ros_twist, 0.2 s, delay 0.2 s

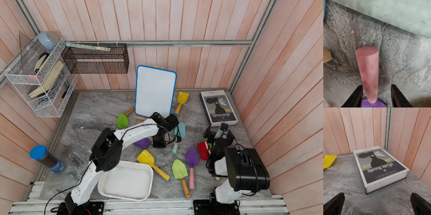R 352 -373 111, 93 -34 -14, -34 -94 0, 93. L 316 -50 26, 15 3 -99, -99 2 -15, 41. Camera -120 -52 876, 63 -2 -77, -2 -100 0

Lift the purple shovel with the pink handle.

right_twist: {linear: {x: 0.000, y: 0.000, z: 0.000}, angular: {x: 0.00, y: 0.00, z: 0.00}}
right_gripper: {position: 0.093}
left_twist: {linear: {x: -0.001, y: 0.001, z: 0.002}, angular: {x: 0.00, y: 0.00, z: 0.00}}
left_gripper: {position: 0.040}
